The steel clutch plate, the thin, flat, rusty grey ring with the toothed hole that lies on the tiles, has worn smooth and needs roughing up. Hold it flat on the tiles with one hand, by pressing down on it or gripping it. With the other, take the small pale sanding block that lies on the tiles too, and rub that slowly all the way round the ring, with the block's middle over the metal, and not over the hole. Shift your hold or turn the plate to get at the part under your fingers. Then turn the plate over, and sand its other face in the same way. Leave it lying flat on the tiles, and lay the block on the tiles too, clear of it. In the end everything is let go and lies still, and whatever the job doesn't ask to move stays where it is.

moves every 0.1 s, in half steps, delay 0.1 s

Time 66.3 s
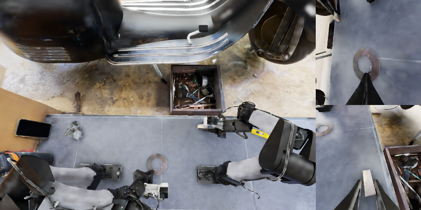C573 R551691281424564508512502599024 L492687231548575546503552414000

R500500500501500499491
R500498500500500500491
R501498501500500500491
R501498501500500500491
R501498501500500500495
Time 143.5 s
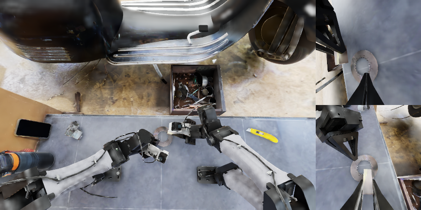C573 R513681272424565505510504599019 L498687263562576520468549419000

R483508517507508499500
R486506517507508499500
R490502518507508499500
R496498521507508499500
R496496521508506500500
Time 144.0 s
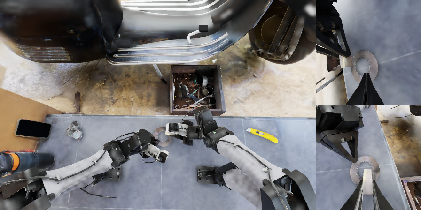C573 R511683272424565505510505599019 L498687263562576520467549419000

R497496520507506499500
R497496520506506500500
R499496516506504500500
R497496511
R499496507
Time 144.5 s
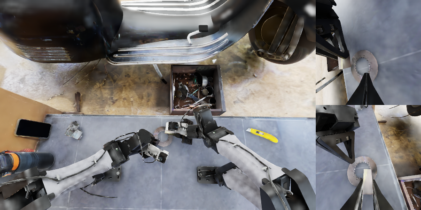C573 R511683274425565508513502599019 L498687263562576520467549419000

R499498504
hold
hold
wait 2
R490498499500500500490 L508502503501500499500
R483496497 L520506506503500494500
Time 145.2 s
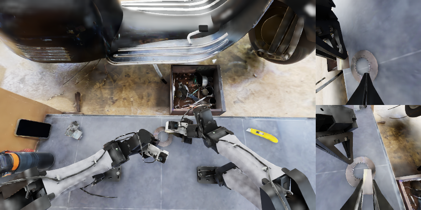C573 R511683274425565509513502599018 L498687263562576520467548419000

R472498497 L518510507503500494500
R469498500 L518506507506500492500
R467498504 L518498507506500489500
R467498507501506499490 L518494507506500489500
R465498510504506499490 L516494507506500492500
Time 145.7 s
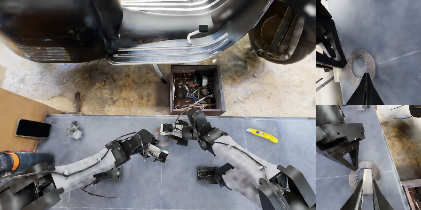C573 R504684271426567506510503599018 L498691263561577520467548419000

R465496513504506499490 L510496504503500494500
R463496517506506500490 L507498501
R463494520507506501490 L504502501501500499500
R465494521507506501490 L501504501
R467496521507506504490 L500504500500500500500
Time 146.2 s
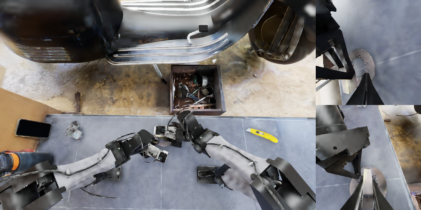C573 R499687270427569506511503599018 L498692263561577520467547418000

R472498523507506504490 L496508499499500501500
R475500520507506504490 L492514494499498504500
R480500520507504504490 L489516494497500506500
R484500518507504504490 L489518494497498506500
R491504517507504504490 L489518494497498506500
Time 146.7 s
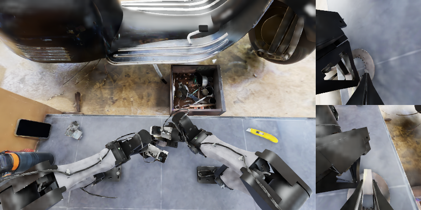C573 R496689271427568507512502599018 L498692263561577520467547418000

R494506514506502503490 L489518494497498506500
R497510511506502503490 L489518494496498507500
R501514507 L489518494496498507500
R506514503503502500490 L489518494496498507500
R511516500500502497490 L487518493496500507500
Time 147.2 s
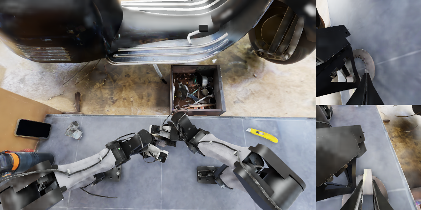C573 R495690272426567509512501599018 L498692263561576520467548418000

R514518497497502494490 L486518491497500508500
R514518497497502494490 L484518493497500508500
R513518496497502494490 L484516493497500508500
R513518496497502494490 L484516493497500508500
R513518496497502494490 L484516493497500508500
R513518496497502494490 L484516493497500508500
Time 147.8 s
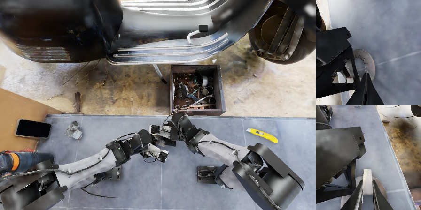C573 R494690272426566509512500599018 L498692263562576520467548418000

R514518494497502494490 L484516493497500508500
R513518493496502493490 L486516491497500508500
R511516492496502493490 L487516493496500507500
R511516492496502493490 L487514493497500506500
R511516492496502493490 L487514493497500506500
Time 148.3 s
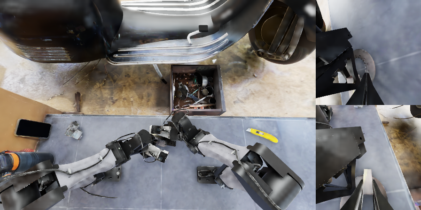C573 R494690272425566510512499599018 L498692263562576520467548418000

R511514492494500494490 L487514493497500506500
R510514493494500494490 L487514493497500508500
R510512493494500494490 L487514493497500508500
R508512492494500494490 L487514493497500508500
R508512492494500494490 L487514493497500508500
R508512492494500494490 L487514493497500508500
R508512492494500494490 L487514493497500508500
R507512493494500494490 L487514493497500508500
R507512493494500494490 L487514493497500508500
R507512493494500494490 L487514493497500508500
R507512493494500494490 L487514493497500508500
R507512493494500494490 L487514493497500508500
R511510500497500494490 L484516493496500510500
R516510507500500494490 L480520491496500510500
R518510513503500492490 L479522490494498511500
R521510516506502492490 L476524490494498514500
